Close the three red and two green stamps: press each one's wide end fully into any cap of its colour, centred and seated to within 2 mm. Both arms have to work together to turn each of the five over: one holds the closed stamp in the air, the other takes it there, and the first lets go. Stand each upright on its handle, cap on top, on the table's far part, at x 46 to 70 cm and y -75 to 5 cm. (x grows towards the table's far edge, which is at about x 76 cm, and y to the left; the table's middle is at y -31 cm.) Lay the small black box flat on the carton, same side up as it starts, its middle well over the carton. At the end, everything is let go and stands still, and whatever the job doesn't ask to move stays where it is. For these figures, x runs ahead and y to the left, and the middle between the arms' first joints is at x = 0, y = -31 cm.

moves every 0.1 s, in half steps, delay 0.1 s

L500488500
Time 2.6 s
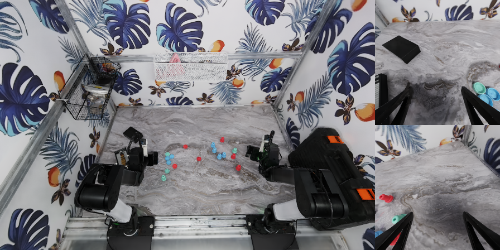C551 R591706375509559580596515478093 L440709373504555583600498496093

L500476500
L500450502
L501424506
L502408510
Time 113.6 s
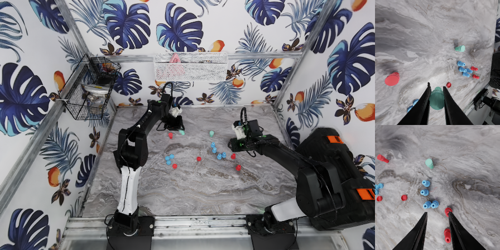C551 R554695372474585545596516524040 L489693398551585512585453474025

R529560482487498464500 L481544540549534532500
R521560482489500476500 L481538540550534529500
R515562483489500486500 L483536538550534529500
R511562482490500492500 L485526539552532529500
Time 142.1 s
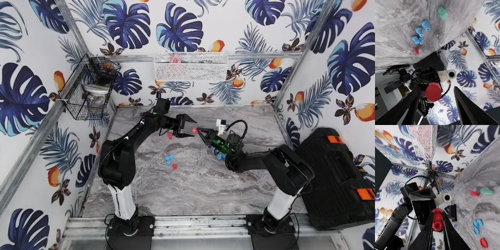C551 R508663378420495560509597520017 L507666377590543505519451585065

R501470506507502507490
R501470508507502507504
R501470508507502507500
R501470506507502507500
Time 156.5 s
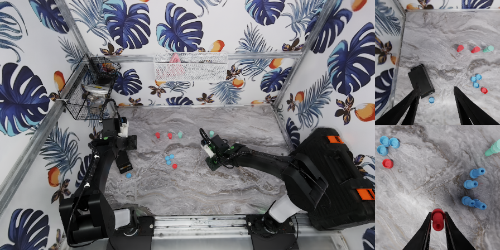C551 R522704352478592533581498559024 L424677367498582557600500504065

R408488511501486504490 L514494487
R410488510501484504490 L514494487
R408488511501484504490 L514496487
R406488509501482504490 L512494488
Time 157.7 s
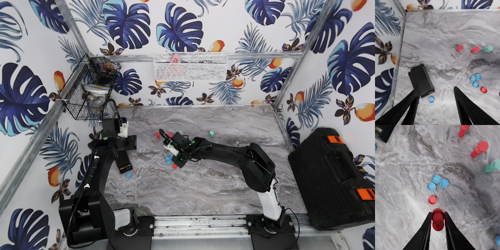C551 R480703355469591528561497579024 L424676367498582558600500504065

R457508500496492503490 L512498490
R469516498496492503490 L512498490
R479516498496494503490 L510500490
R486516501 L511500492
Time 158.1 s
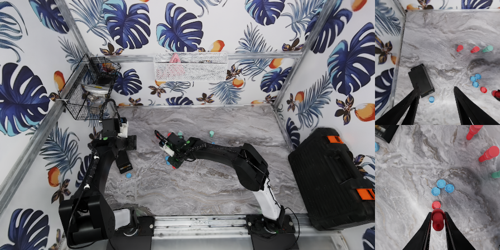C551 R476705355469591526558497581024 L424676367498582558600500504065

R486516503 L511500492
R486512503 L513500492
R486516503 L511500492
R488520502 L511500492
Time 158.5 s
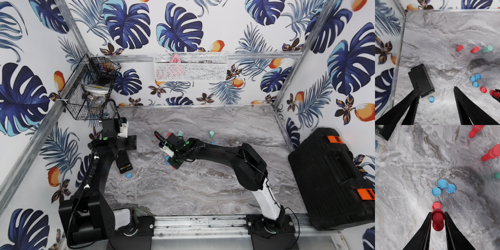C551 R475707354469592525557497582024 L424676367498582558600500504065

R490524500 L511500492
R490520500 L511500492
R490514500 L511500492
R488508502 L511500492
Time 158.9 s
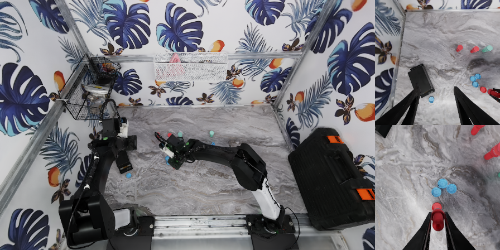C551 R475709354469592525557497582024 L424676366498582558600500503065

R490508502 L507500495
R490508500 L506500497
R490508500
R490508500
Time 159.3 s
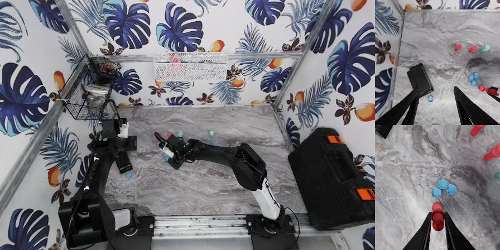C551 R475709355469591526557497582024 L425676366499582558600499503065

R492508499
R490508500
R490508500
R490508500
R492508501
R492508499
R492508501
R494506501
R494506501
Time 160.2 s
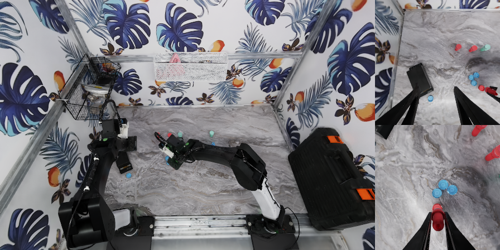C551 R475709354468591525557498582024 L425676366499582558600499503065

R494506501
R494506501
R494506501
R494506501
R496504501
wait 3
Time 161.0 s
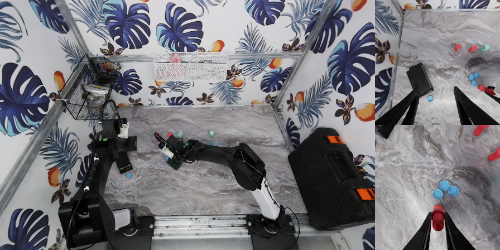C551 R474710354467591524557498582024 L425676366500582558600499502065

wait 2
R506504499
R512508498
R510512498
R504508501
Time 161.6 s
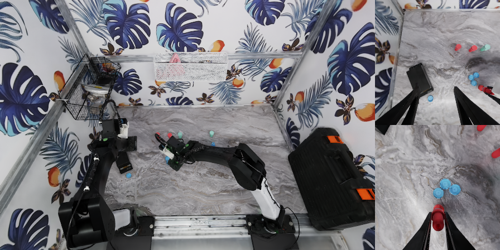C551 R475712353468592523557499582024 L425676366500582558600499502065

R495502505
R495506505
R497510505
R499516504
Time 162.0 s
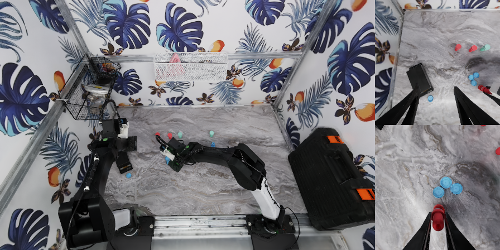C551 R475714353467591524556499583024 L425676366500582558600499502065

R499520504
R498522502
R502522500
R508526497
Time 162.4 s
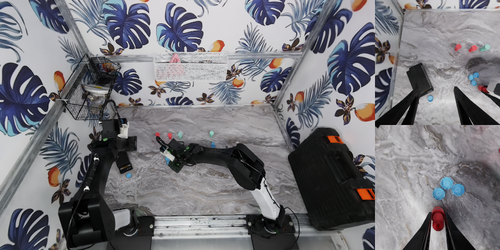C551 R475716353466591524556499583024 L425676366500582558600499502065

R511530496
R515532493
R524542487497502494490
R529550482494502491490
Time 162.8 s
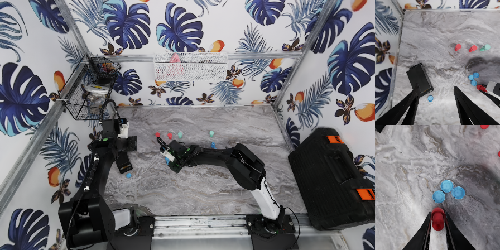C551 R473717354463589527556499583024 L425676366500582558600499502065

R529550482494502489490
R531550482491502485490
R528536487491502483490
R523522490489502484490
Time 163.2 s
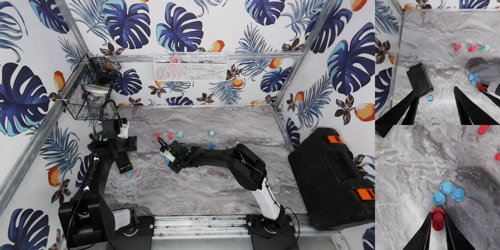C551 R473716355460587529556499583024 L425676366500582558600499502065

R519514492489502484490
R517506493491502483490
R517506493491502485490
R515506493494502489490
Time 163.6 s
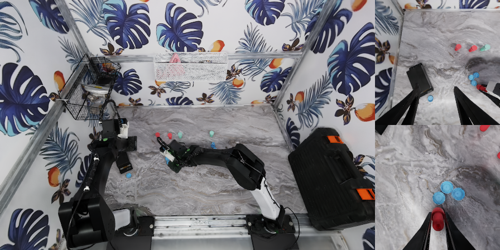C551 R473717354463589527556499583024 L425676366500582558600499502065

R514506497494502491490
R512506498497502492490
R510506498497502492490
R508506499497502494490
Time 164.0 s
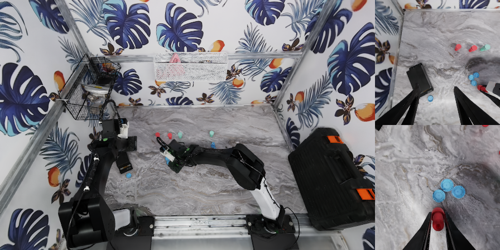C551 R474717354464590526556499583024 L425676366500582558600499502065

R510504500497502494490
R510504500497502494490
R508504499497502494490
R508506499497502494490
R508506499497502494490
R508504499497502494490
R508504499497502494490
R510504498497502494490
R510504500497502494490
R510506498497502494490
R508506499497502494490
R508506499497502494490
R508506499497502494490
R508504499497502494490
R508504499497502494490
R508504501497502494490
R508504501
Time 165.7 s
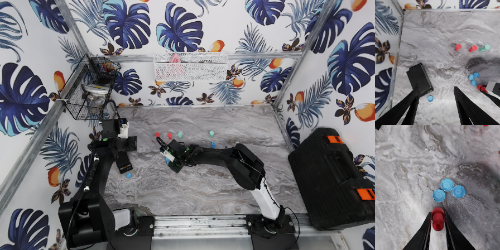C551 R474717354465590526556499583024 L425676366500582558600499502065

R508504499
R508504499
R508504499497502496514
R508504499497502496511
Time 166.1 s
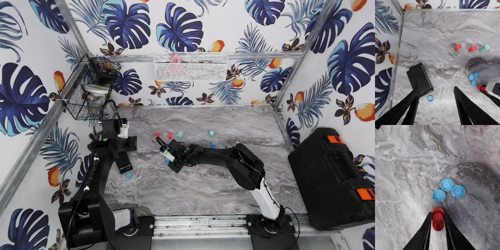C551 R474717354465590525556499583025 L425676366500582558600499502065

R508504499497502496508
R504502499
hold
hold
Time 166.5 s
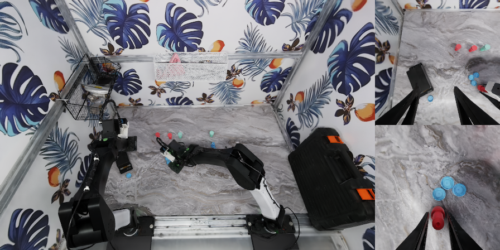C551 R475718353466591524556499583035 L425676366500582558600499502065

R493492505
R483484507
R483482509
R489484506
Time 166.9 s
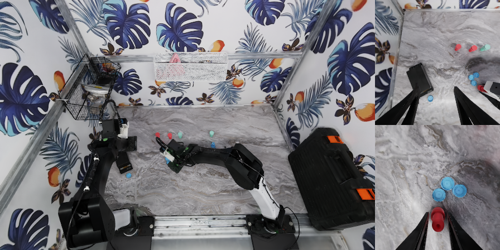C551 R474717354467591524556499583035 L425676366500582558600499502065

R498490502
R500494500
R498494502
R496492503
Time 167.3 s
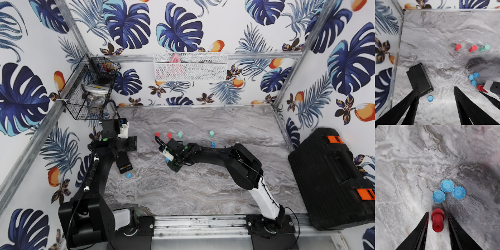C551 R473717354467591524556499583035 L425676366500582558600499502065

R496492503
R496492503
R496492503
R496492503
R496492503
R496492503
R496492503
R496492503
R496494503
R498496502
R498496500
hold
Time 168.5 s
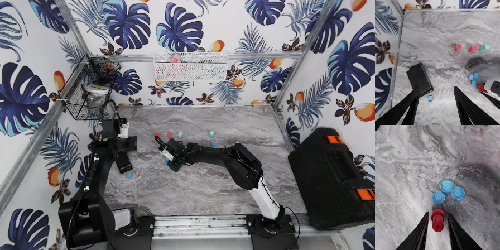C551 R473716354467591524557499582035 L425676366500582558600499502065

R500498500502500500475
R500498500500500500475
R500500500500500500488
R500498500500500500494
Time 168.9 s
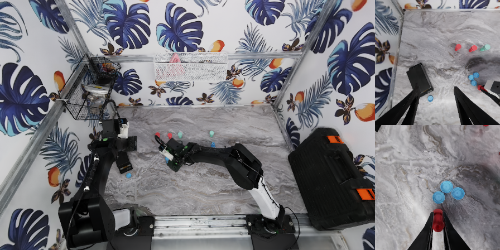C551 R473716355467591524557499582017 L425676366500582558600499502065

R500500500500500500494
R500500498500498500494
R500498500502498500504
hold
L508498501495498493500
L517498503492494487500
L540494509481490475500
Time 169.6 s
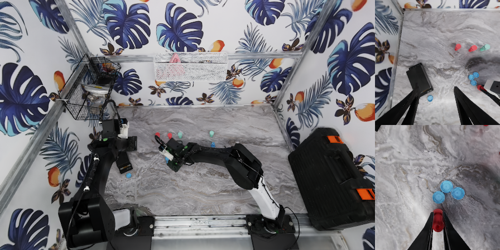C551 R473716355467591524557499582017 L425676365500582557600498503065

L560490515476486468500
R500492498 L574490517470482461500
R500484500 L581494509466480458500
R502464500499504506500 L582498505463478456500
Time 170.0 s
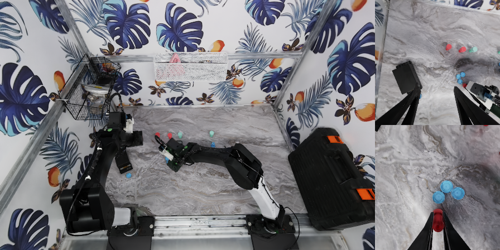C551 R473716354467591524557499582017 L435675369510587549599484507065

R502444502497506515500 L582496503461476456500
R509424504495512529500 L584496503461476456500
R516408507492518542500 L584494503461476456500
R525404512489522551500 L584494503459478455500
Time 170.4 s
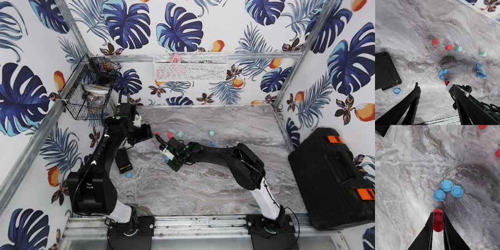C551 R474712353464590523559503581017 L448673371525590537592467519065

R522406522490524557500 L586494502459478455500
R523414524489524559500 L586494504459478455500
R522420522489522561500 L588492504459478455500
R524420522491522561500 L589490506459478457500
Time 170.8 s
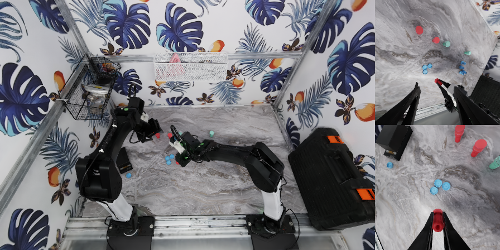C551 R481702356449582524567520572017 L461672374541588525581453533065

R527418524491520563500 L589490508459480457500
R527414524494520564500 L589488508459480455500
R527412526494520564500 L589488508457480455500
R529410525494520564500 L589488508457480455500
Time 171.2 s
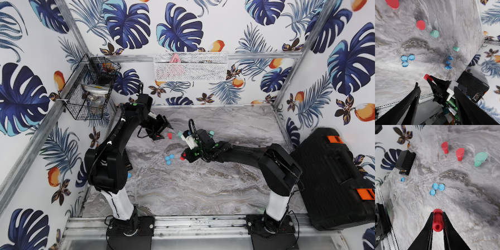C551 R489696360434570527568541561017 L474671376556581516567444548065

R529410525494520564500 L590486512459480455500
R533408524496518564500 L592484512461480454500
R535408522496518564500 L592482516461480454500
R537408522497518564500 L592482514463480454500
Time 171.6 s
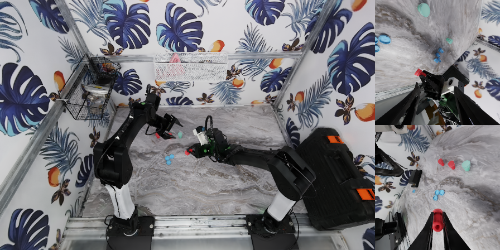C551 R495689363424557532564558550017 L486670376569572509552442562065

R539406521497518564500 L592484512463482454500
R542406521499518563500 L580490506463482456500
R544404520499518563500 L569496501461482456500
R546402520499518563500 L549494503469486463500
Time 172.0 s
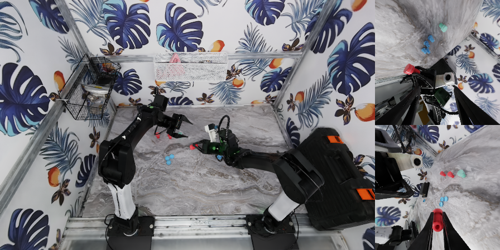C551 R504682368417537541552577537017 L501668376583556505533445577065

R546402518501518563500 L535484504478488469500
R548400518501520563490 L522472508490494479500
R550400517501520561504 L513472506495496485500
R540398521501520561500 L506474501500500490500
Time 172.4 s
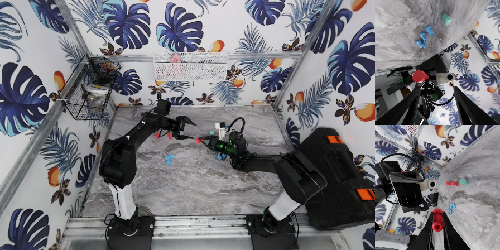C551 R511674372415518550535590526016 L506670377588546504521452585065

R533398526503520558500 L504480499501500492500
R512418522503516548500 L503484495
R497446519503514538500 L501486496
R484466515503510526500 L501484494
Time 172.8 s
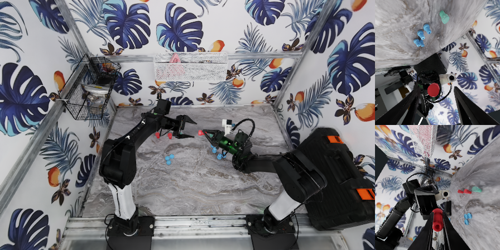C551 R515664376418500557515596522016 L506669377589545505520451585065

R476468513505508517500 L501484494
R477462508508504513500 L501484494
R481464510510504510500 L501484494
R487474508508504509500 L501486494
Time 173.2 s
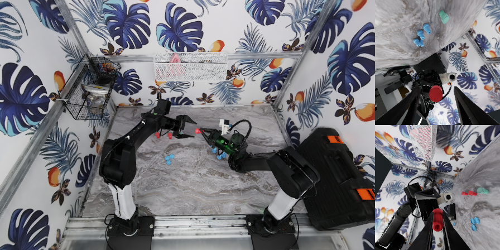C551 R511662378420496560510598520016 L507669377589544505519451585065

R487480506507504507500 L501486494
R487480505507502507500 L501486494
R485478505507502507500 L501486494
R487478505507502507500 L501486494
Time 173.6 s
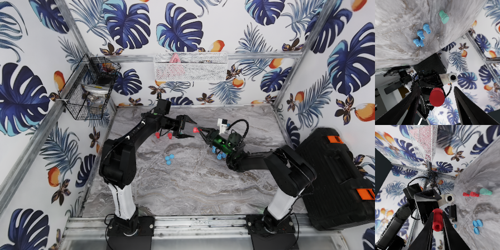C551 R509662379420495560509598520016 L507669377590544505519451585065

R492478503507502505500 L501488494
R498480502507502505500 L501490496
R500480502507502505500 L501492496
R500482500507502505500 L501492496
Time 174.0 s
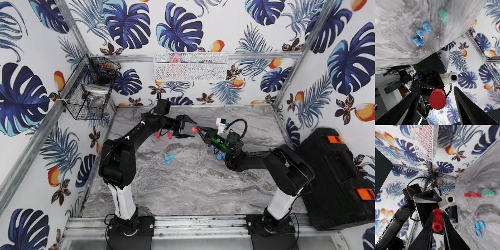C551 R508662379420495560509598520016 L507668377590544505519451585065

R500482500507502505500 L501492496
R500482500507500505500 L499492496
R500482500507500505500 L501490496
R500482500507500505500 L499492496
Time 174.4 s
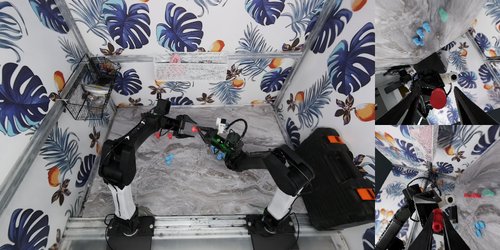C551 R508662379421495561509598520017 L507668377590544505519451585065

R500482500507500505500 L500494498
R500482500507500505500 L500494498
R500482500507500505500 L500494498
R500484500505500505500 L500494498
R500486498 L500494498
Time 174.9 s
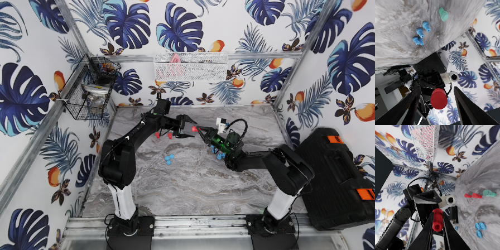C551 R508661379421493561508597521017 L507668377590543505519451585065

R500492498 L500494498
R500494498 L500494498
L500496498
hold
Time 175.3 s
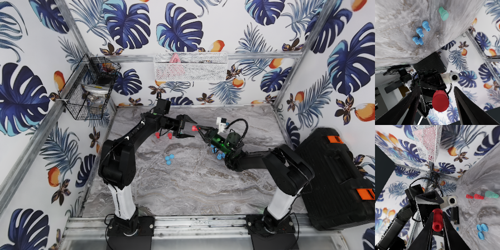C551 R508660379421492561507597522017 L507667377590543505519451585065

hold
hold
hold
R500498500502500500506 L498498502500500500478
L497492505500500500478
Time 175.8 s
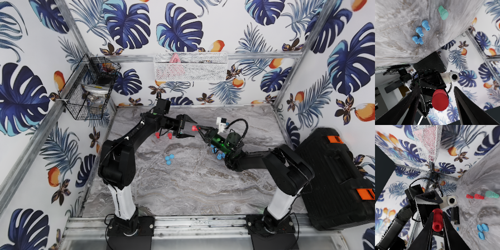C551 R508660379421492561507597522017 L507667377590543505519451585061

L497492505500500500463
L499492504500500502474
L501492504500502502487
R505500503 L500496502498500502494
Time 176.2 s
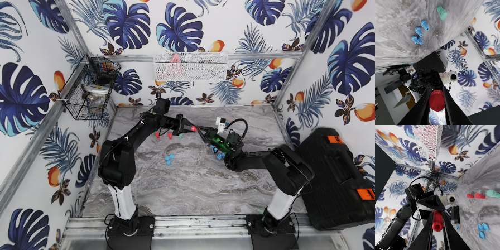C551 R507660379420491560506597523017 L506666377590542505519450585025

R505500503 L500498502498500502494
R502504502 L500502502496500501494
R503504504 L500502502496500501504
R503504504
R505504503
R503504504
R503504504500502498524
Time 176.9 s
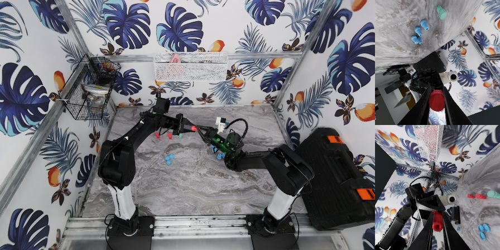C551 R507659379420491560506597523017 L506666377590542505519450584025

R503504504500502498524
R502506502498502498515 L500504502
R502506502 L501506504
R502506502 L501508504
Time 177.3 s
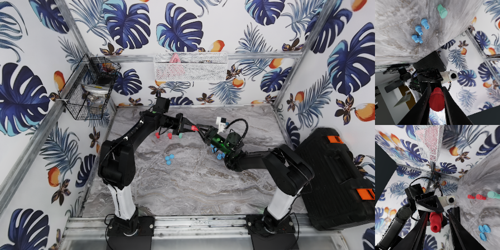C551 R507659379421490560506597523040 L506665377590543504519451585025

R502506502 L501506506
R514506497 L497506507
R525506493 L491506508
R549508481 L482510511507504505500
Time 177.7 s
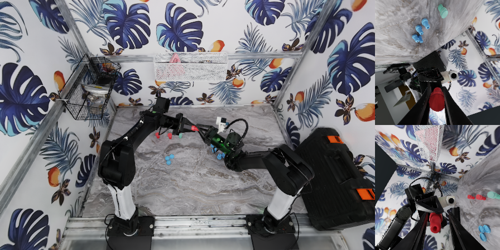C551 R508659379421491561506597523040 L506665377590543504519451585025

R574506470 L474514515512508508500
R569496467 L473514517514508508500
R563492456 L471524522519512513500
R559492444502492502500 L475536519522518518500
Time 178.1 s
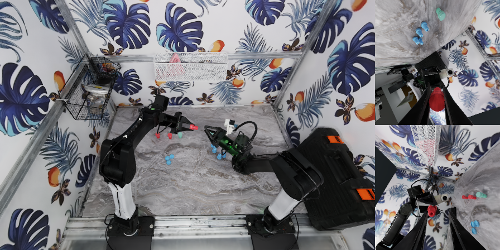C551 R518661378423492564508597522040 L504664378589545503523448583025

R554498441500492500500 L479540520524518520500
R558496440502492500500 L479548520527518524500
R559496434502492500500 L480554522529518527500
R550502440500492500500 L482550526527516526500
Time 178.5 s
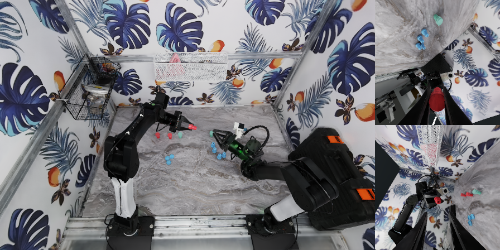C551 R529660371423492563508597523040 L503666380587550500534442574025

R544502443498492500500 L487556527532520529500
R541506446498490500500 L489560528534522532500
R536510453496492499500 L493564530539526536500
R525512461494492499500 L496568531540528539500
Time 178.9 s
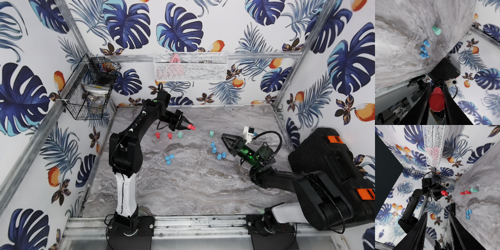C551 R537658364423490563508597525040 L501671385581558500546436562025

R507514472494490499500 L499568529542530539500
R501520482492492499500 L501568528542530539500
R497524486489494498500 L497568529542530539500
R498522488491494498500 L496568533542530541500
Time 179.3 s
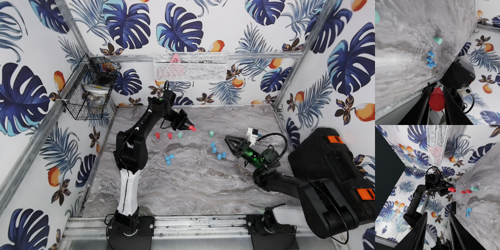C551 R540657361422488562507596526040 L503676388573568501560434544025

R500520490491496498500 L497566537544530541500
R500520490492496499500 L497566537544530541500
R500520490492496499500 L497566539544530541500
R500520490492496499500 L498564543546530540500
